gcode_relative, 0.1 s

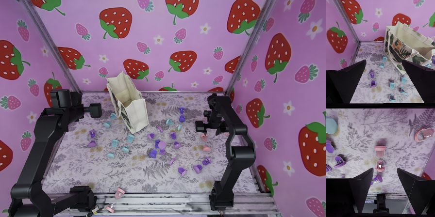R 314 -316 116, -10 -4 -99, -3 -100 4, 56. L 353 311 310, 80 2 -60, 2 -100 0, 86. Camera -116 -43 872, 63 -1 -78, -1 -100 0

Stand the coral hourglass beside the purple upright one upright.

T1 G91 G1 X-1.7 Y4.2 Z-4.2 A0.8 B2.5 C0.6 S56.2
